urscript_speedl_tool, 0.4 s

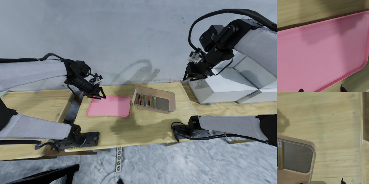R 274 326 328, -8 97 23, 100 9 -2, 37. L -226 445 284, 46 89 -3, 88 -46 -14, 37. Camera 531, 0 81 59, 100 0 0

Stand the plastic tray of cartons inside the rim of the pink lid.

speedl(in_tool([-0.062, -0.025, 0.062, 0.00, -0.15, 0.13]), a=5) # right
rq_move(153) # right
speedl(in_tool([0.037, 0.110, 0.033, 0.26, -0.05, 0.07]), a=5) # left
rq_move(152) # left
